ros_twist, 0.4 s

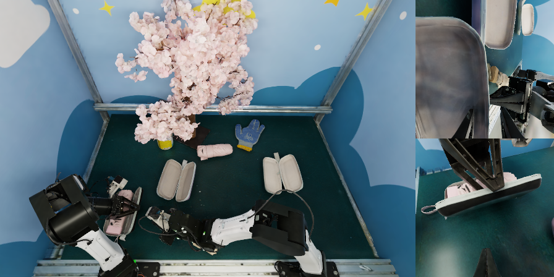R 155 232 56, 33 82 -46, 93 -38 0, 0. L 195 306 88, 12 -86 -50, -7 -51 86, 30. Camera -122 67 891, 63 -3 -78, -1 -100 3

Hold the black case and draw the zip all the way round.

right_twist: {linear: {x: 0.000, y: 0.000, z: 0.000}, angular: {x: 0.00, y: 0.00, z: 0.00}}
right_gripper: {position: 0.000}
left_twist: {linear: {x: -0.006, y: 0.049, z: 0.025}, angular: {x: 0.02, y: -0.17, z: 0.26}}
left_gripper: {position: 0.030}
